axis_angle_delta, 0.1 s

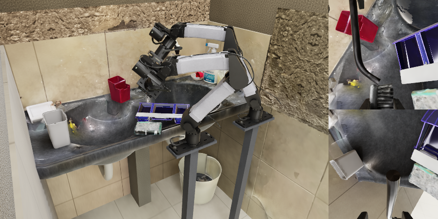R 331 222 235, 7 66 -75, -40 -67 -63, 36. L 235 284 193, 81 -12 -58, -53 -56 -63, 22. Camera -682 735 663, 75 -45 -49, -51 -86 0

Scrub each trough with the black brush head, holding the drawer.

right position: -0.1 1.3 -1.3; rotation: 0.46 -0.34 0.82 0.5; gripper: 3.5
left gripper: 0.0
